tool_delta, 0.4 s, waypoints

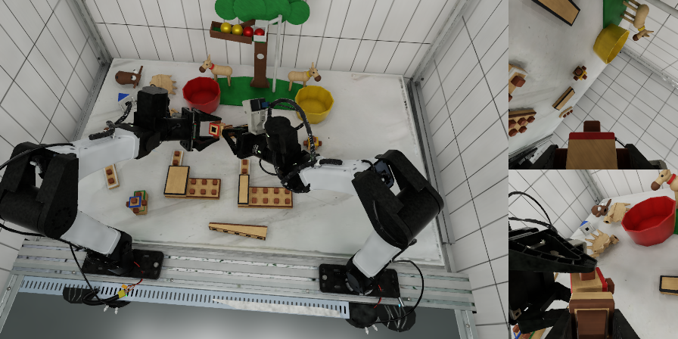R -59 673 479, -77 26 59, 62 54 57, 30. L -99 683 498, 84 43 34, 14 -77 63, 53. Camera 847, 1 88 48, 100 -1 0

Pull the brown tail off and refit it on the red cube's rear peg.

R483507505519514508470 L489511500498496504459
